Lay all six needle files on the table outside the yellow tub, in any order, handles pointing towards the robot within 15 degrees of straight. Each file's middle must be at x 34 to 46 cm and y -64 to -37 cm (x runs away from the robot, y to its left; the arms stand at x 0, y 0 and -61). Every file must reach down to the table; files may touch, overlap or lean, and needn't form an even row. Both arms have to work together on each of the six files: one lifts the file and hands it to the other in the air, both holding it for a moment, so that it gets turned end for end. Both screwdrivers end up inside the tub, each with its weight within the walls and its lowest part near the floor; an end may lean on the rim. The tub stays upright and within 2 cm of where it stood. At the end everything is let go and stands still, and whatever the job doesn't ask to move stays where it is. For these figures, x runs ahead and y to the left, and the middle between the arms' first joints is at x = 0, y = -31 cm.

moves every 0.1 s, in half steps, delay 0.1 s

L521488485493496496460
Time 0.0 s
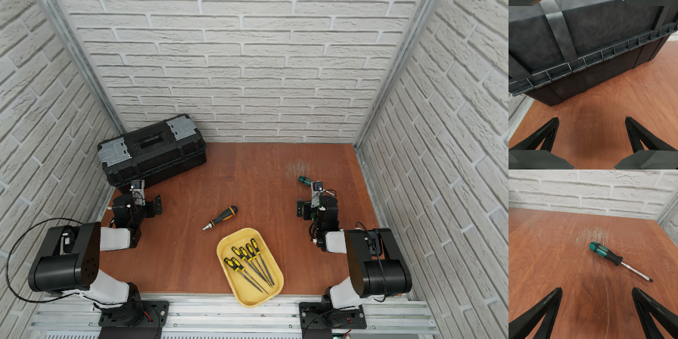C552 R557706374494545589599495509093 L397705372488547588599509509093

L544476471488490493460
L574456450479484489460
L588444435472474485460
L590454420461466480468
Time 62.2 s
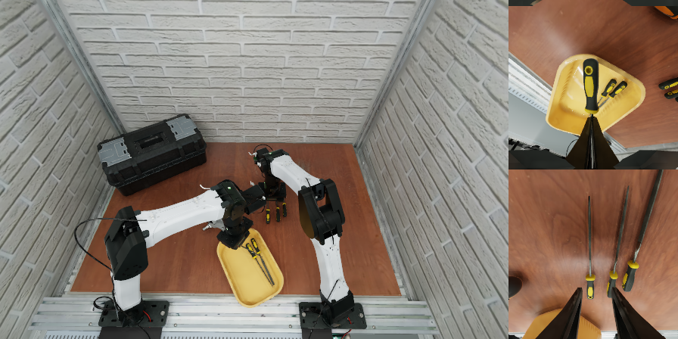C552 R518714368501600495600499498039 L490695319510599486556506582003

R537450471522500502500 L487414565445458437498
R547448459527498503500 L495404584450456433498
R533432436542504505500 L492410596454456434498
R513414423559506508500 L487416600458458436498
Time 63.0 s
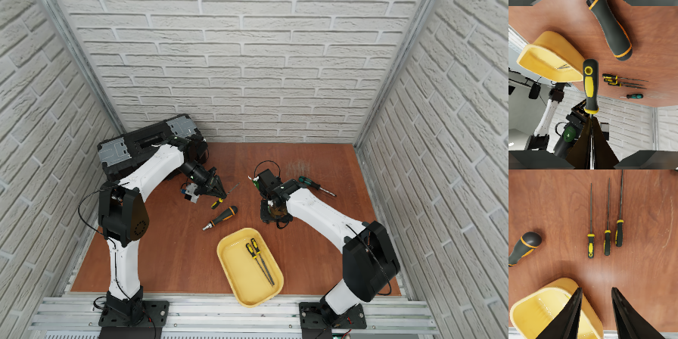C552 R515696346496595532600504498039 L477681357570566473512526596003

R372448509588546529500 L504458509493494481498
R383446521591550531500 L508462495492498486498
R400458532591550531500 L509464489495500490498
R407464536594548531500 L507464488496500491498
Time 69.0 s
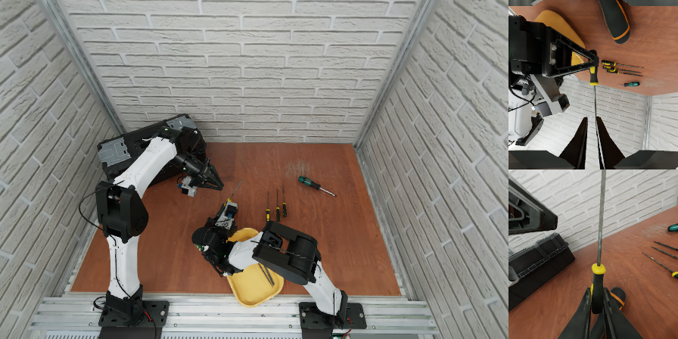C552 R478694357509513599592538487015 L475672360576560474512527596014

R626472465433480498490 L508528491509512513500
R638492461424478490490 L515534488512516515500
R644528455414474479490 L524544480521522523500
R646554448408470470490 L530552474527528529500
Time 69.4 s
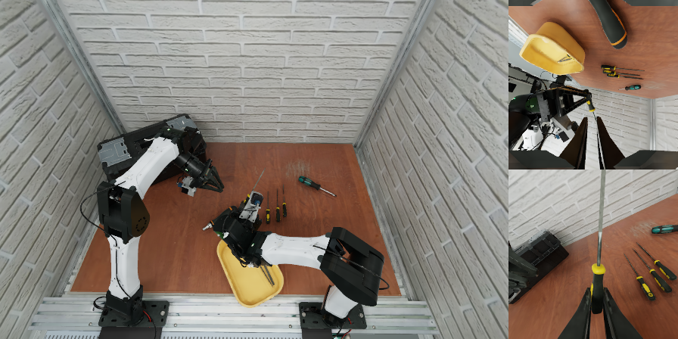C552 R496684354500537593592538485015 L476674358571565473515523596014

R651566451403468470490 L543560461539538539500
R652566453403466470490 L553560453551548544500
R653574463405462474490 L561556444560554547500
R644570474407458479490 L562550442568556545500
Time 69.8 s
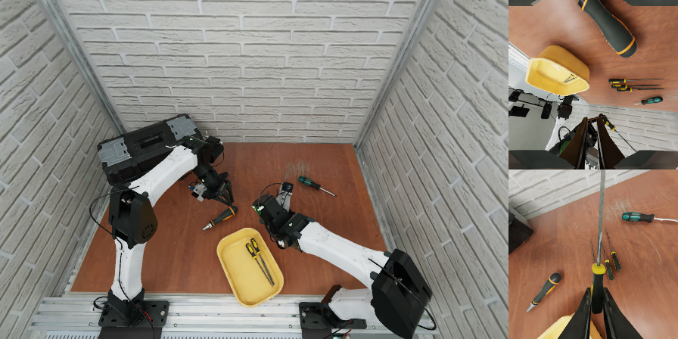C552 R520689352500567574595522480015 L483683351554578470529517594014

R634564490414456486490 L558542445572556543500
R624564505418454491490 L556538452574556539500
R591578502434456496490 L557534458576556536500
R563586497450460501490 L559532459577554532500
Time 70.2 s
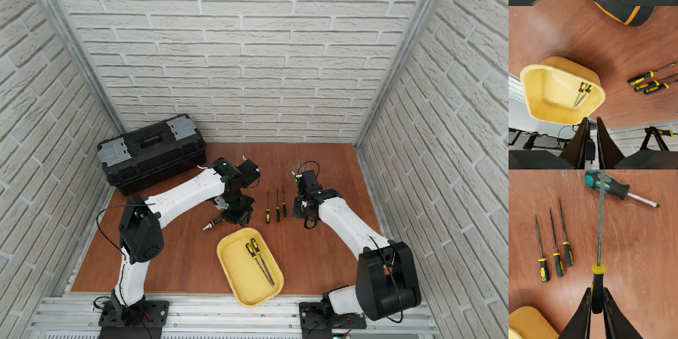C552 R551703354505594534599501483015 L496693334523596483560500580014

R524578489471468505490 L563528452578554526500
R501562494486478508490 L570524449578554518500
R494548499496488507490 L559540459560544509500
R494542501499494506490 L549556471546532503500
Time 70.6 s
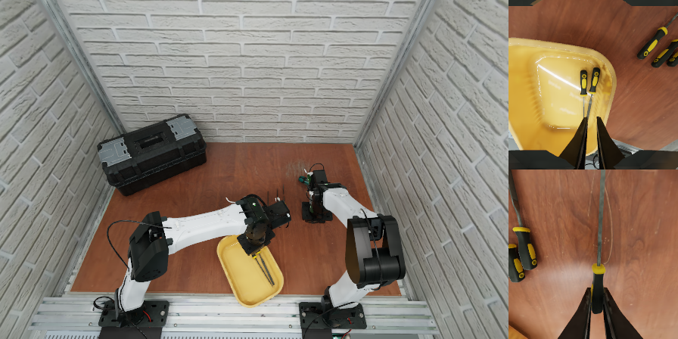C552 R557715352503599517600498496015 L507701319507599509583489554014

R494536501500496507490 L527562495526516500500
R496532502501498506490 L511560512517506499500
R494524501 L504550517511504502500
R494520501 L497550512508504505500
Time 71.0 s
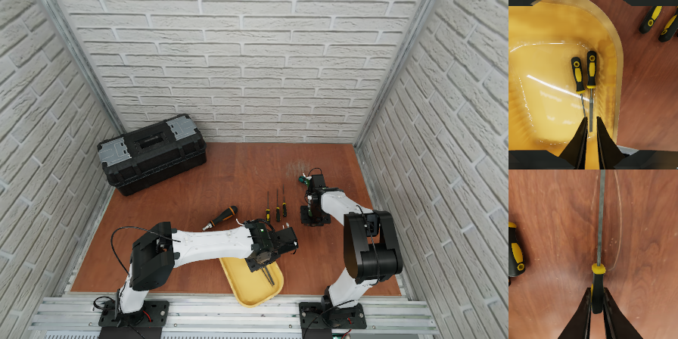C552 R557720352502599517600498498015 L510709314507598519588486545014

R497514501 L497536512506504506500
R497510498497500505490 L498526511507502504500
R498508496497500505490 L500518512507502504500
R497506493497500505490 L500516512507502504500
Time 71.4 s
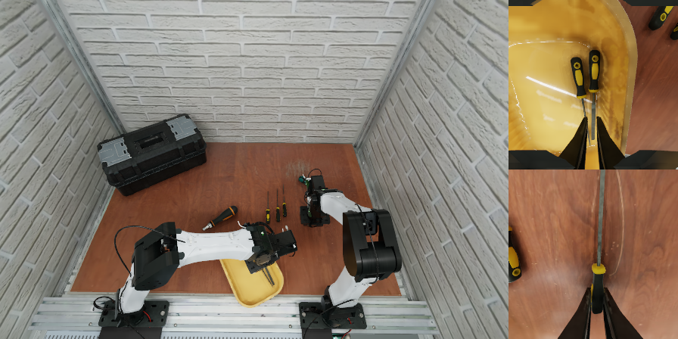C552 R557722353502598518600498499015 L509713314506598519589486544014

R498504496497502505490 L497516512507502504500
R497504493497502505490 L497516512507502504500
R497504493 L498514511505502503500
R499504494 L499510506
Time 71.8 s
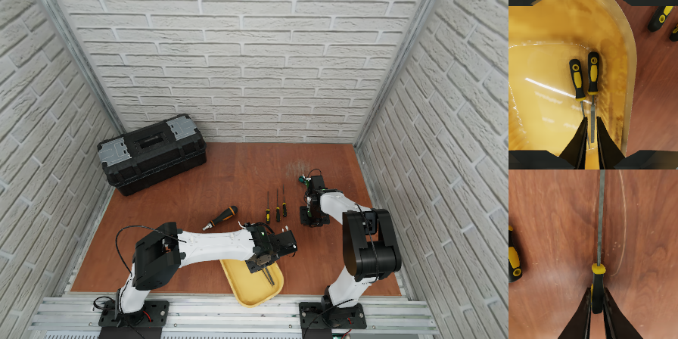C552 R556722353501598518600499499015 L509714314506598520589486544014

R499504494 L501504503
R500504496
R502502497
hold
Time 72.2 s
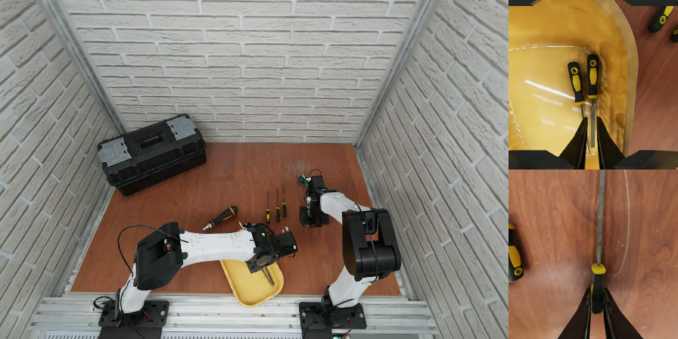C552 R556723353500598517600500499015 L509715315505597522589486543014

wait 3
R501498498498500499514 L503506502
R501496498500500500509 L510512504499496497500
R500496500500500500507 L508516505
R499496502 L507514504
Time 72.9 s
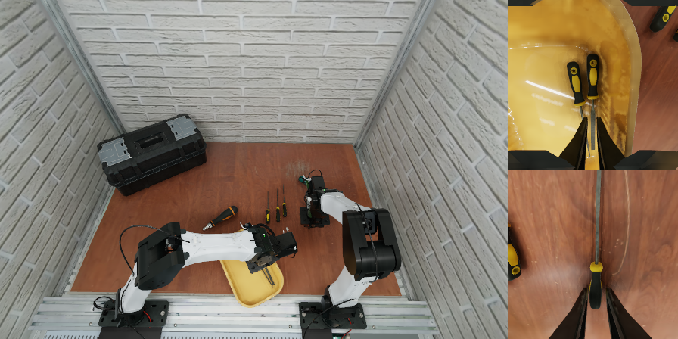C552 R556723352500599516600500499024 L509716315504598522589487543014

R499496502 L506510506
R501496503 L502512504
R501478503 L501514506
R501460503 L500516504
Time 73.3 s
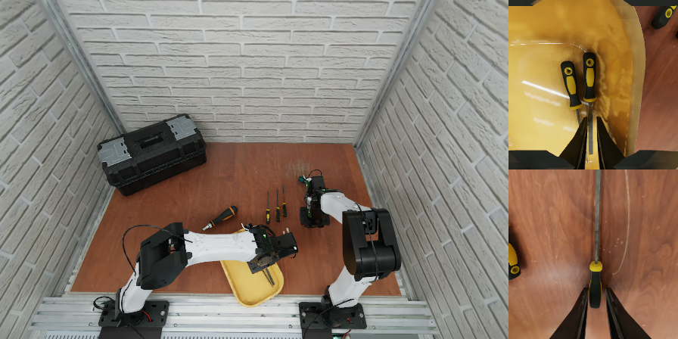C552 R556723352500599516600500499024 L510718316505597522589485543014

R499430506 L499516506500498500500
R499400513507500500500 L497516505
R498412515509500501500 L498512503
R499442506 L498508503
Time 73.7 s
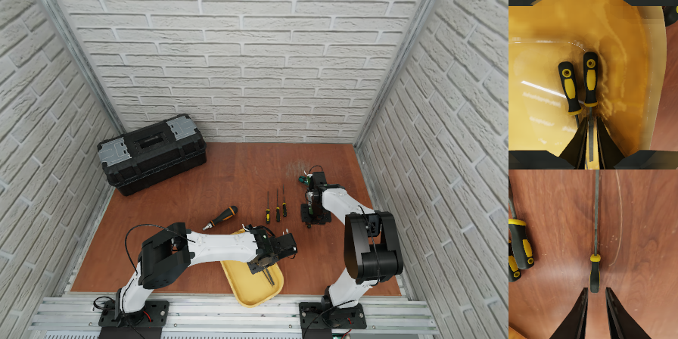C552 R556715352500599515600500499024 L510720316505597522589486543014

R500476496 L500504504
R500488496 L500502504
R501486503 L500502504
R500486507 L500502504
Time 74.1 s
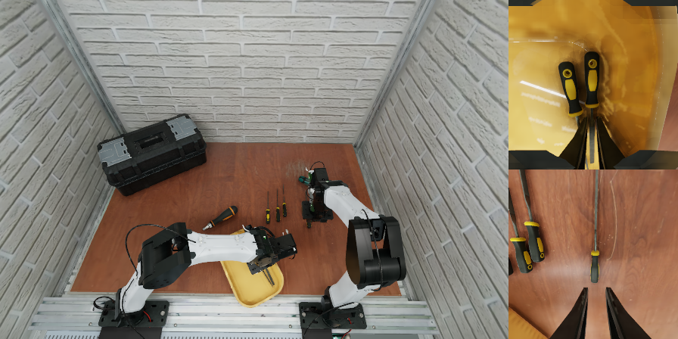C552 R556712351500599514600500499024 L510721316505597522589486543014

R498486511 L498502503
R500486512
R499490509
R500494504 L496502502
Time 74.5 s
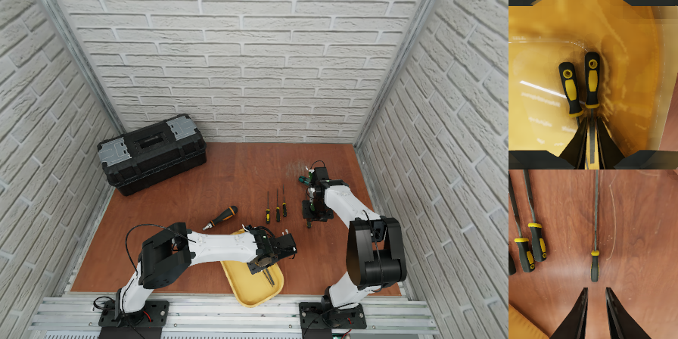C552 R556711352500599516600500499024 L510721316505597522589486543014

L496502502
hold
hold
R499500502500500500516 L496502502499500502487
R499500502500500500516 L496502502499500502487
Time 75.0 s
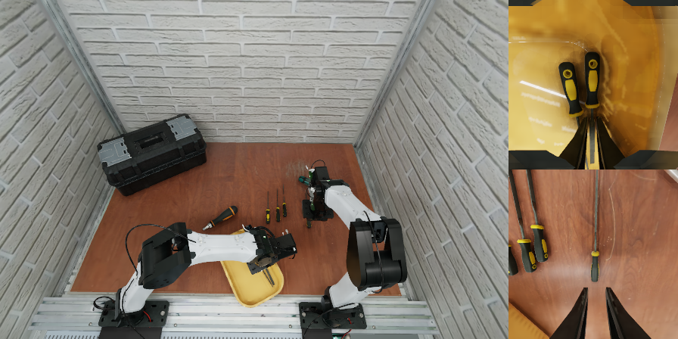C552 R556710352500599516600500498027 L510721316505597522589486543010

R499500502500500500510 L499502502499500502494
L501502498499500502494
L499500497499500502494
hold
L490486494497500505494
R496500500502500501500 L482474491496500510494
R494500499 L475446484493500512494
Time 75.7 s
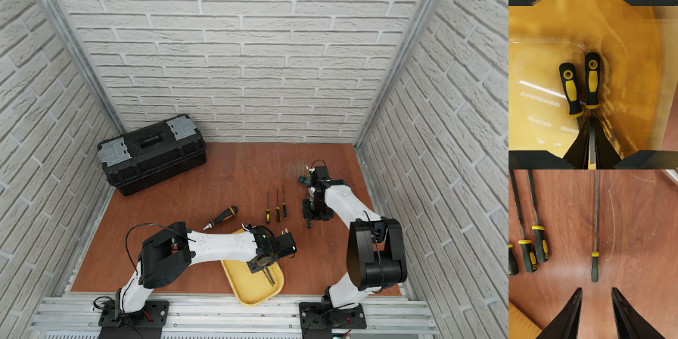C552 R556710353500599517600500499039 L509721317504597522589486544007

R494498499 L477420481492500509494
R492496497504502500500 L484382480484494499494
R489494498506502501500 L488352481474486489494
R483492497508502503500 L486350508456468472494
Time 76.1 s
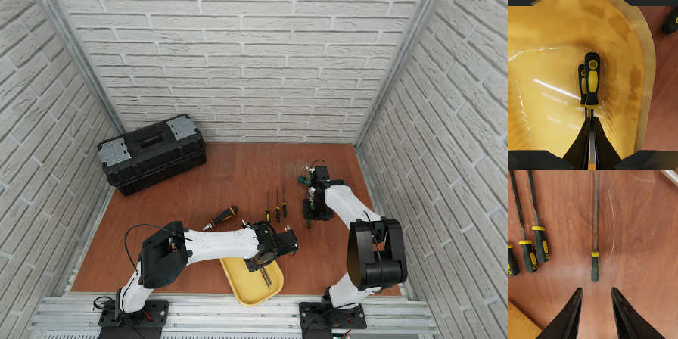C552 R556709353500598517600501498039 L507714315498599517589494545007

R481496493508502503500 L477360533443452459494
R472496487511504502500 L461388551433442456494
R468496483511506502500 L455408552431442456494
R451486481518508504500 L459410543431444452494
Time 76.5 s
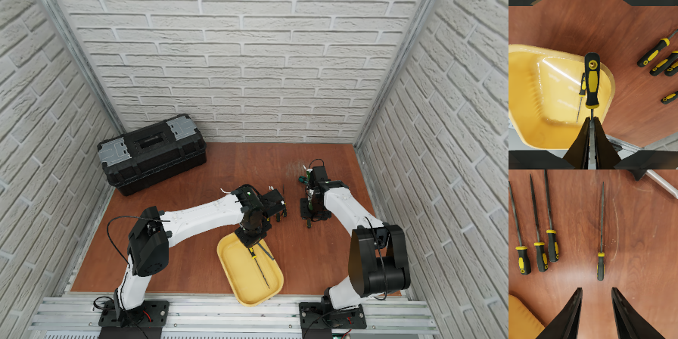C552 R552707353498597523600502497039 L502698327513599495573494568007

R441478482527512505500 L466402540433446449494
R412462478541518509500 L466394543436446444494
R392448477552524511500 L464388550439444443494
R372438481564530514500 L458392556442444442494
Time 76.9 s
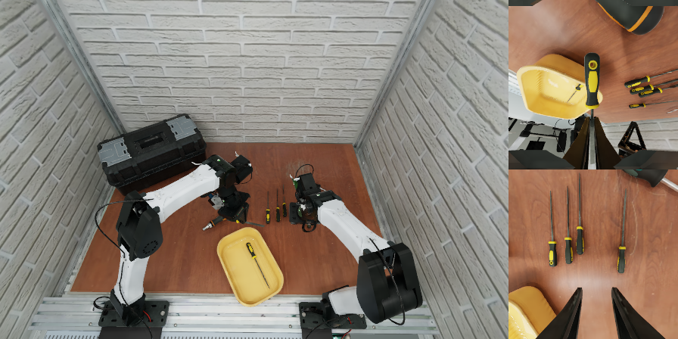C552 R539701348494593536600507498039 L492691340537589474547506588007

R368434488571538519500 L456396560442444442494
R368446500577546520500 L459410554449452449494
R369452510581552522500 L464424550455458455494
R368464526584556524500 L475444536466468464494
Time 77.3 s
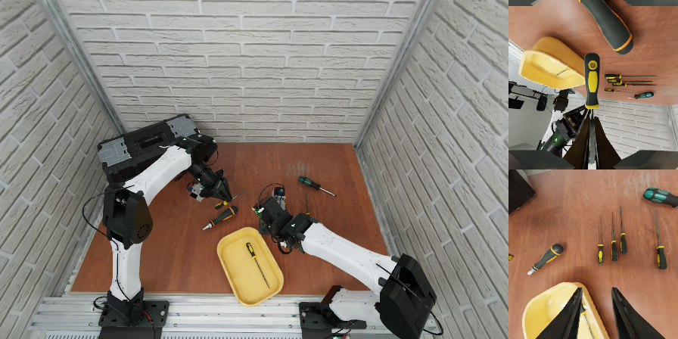C552 R515692342488579560599516499039 L482682353562573472523517596007

R366468534587556526500 L483454527475476472494
R356458545595552533500 L500458507482486479494
R349452545599548538500 L509462496488494485494
R364454552593544537500 L515464488491496487494
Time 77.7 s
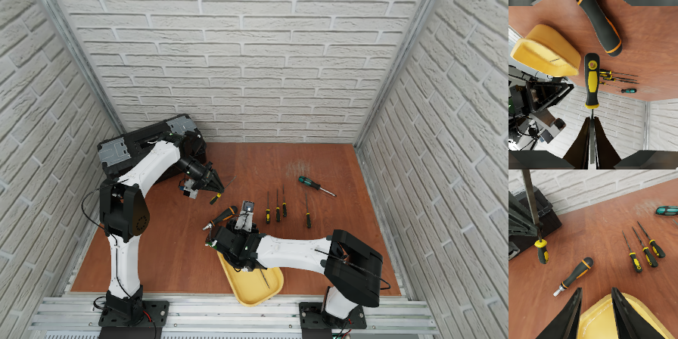C552 R487693344496549587596525490039 L475679361574563475511526596007

R379456554586540535500 L515466488493498489494
R434456565563534528500 L515468488493498489494
R478458569543526522500 L514468490493498489494
R504460561525520516500 L511470490494498491494
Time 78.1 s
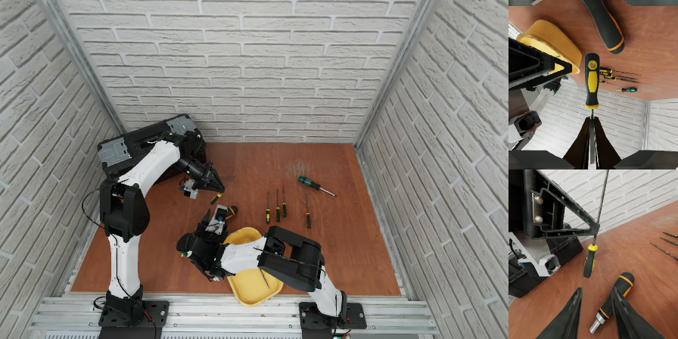C552 R467693351502519598592538491039 L476679361575561474510527596007

R517472556515516510500 L507476493497498493494
R513488532510510504500 L505484496
R509506513506506499500 L503488495
R503516499503504495500 L502492497
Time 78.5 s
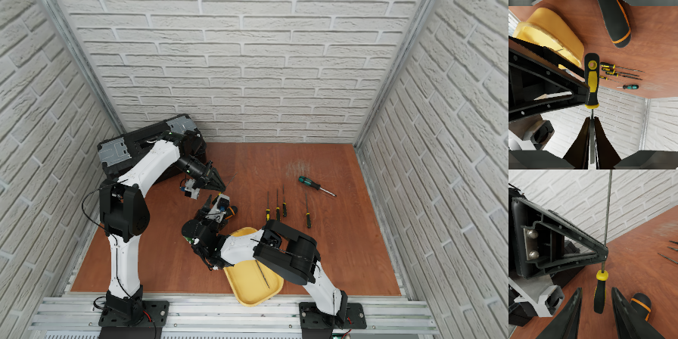C552 R468685360508509599587548489039 L477676361577557473510530595007

R504520498501504494500 L499492497
R504520498501504494500 L499494497
R504520498500504496500 L499494497
R505516496 L499494497
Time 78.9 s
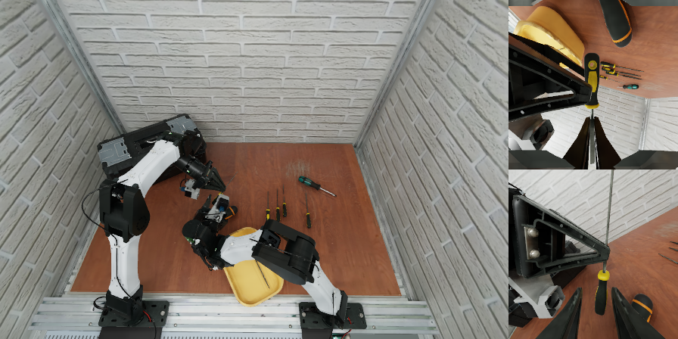C552 R468686361508508599588547489039 L477676361578557473510531595007

R505510496 L499496497
R504502498
R502502497
R501504498 L500506500
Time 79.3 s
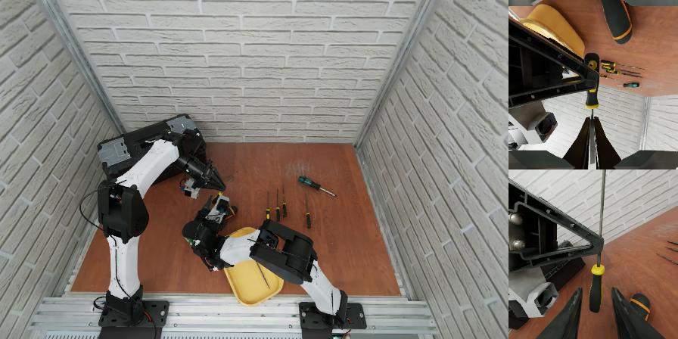C552 R468687361510508599588546488039 L477674360578557474510529595007

R501504498 L500506500
R501504498 L500506500
R501504498 L499506502
R501504498 L499506502
R501504498 L499504502
R501504498 L499504502
R500504500 L499504502
L499504502
L500504500
L499504502
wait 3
R500502500500500500460
R500500500500500500460
